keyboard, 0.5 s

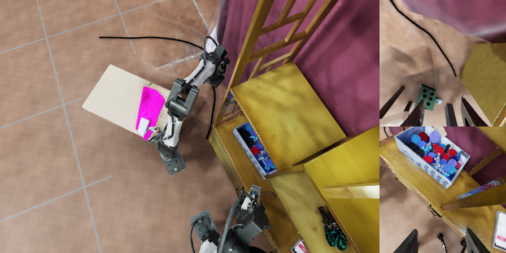R 236 911 -16, 44 71 55, 89 -25 -38, 57. L 127 1072 569, 19 97 12, 72 -6 -69, 44. Camera 1526, 0 96 29, 100 0 0

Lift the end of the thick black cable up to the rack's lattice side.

R> a10 f19 w29 q8 l5 x1 L> d10 f53 w13 k1 q5 j1 x1
